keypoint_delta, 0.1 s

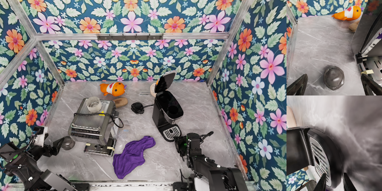R 188 878 369, -29 66 69, 25 75 -61, 25. L -457 750 331, 23 47 85, 97 -1 -25, 90. Camera 904, 0 78 63, 100 1 0

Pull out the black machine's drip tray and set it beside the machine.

R502502499498488507500501500 L500500500505500499496500501
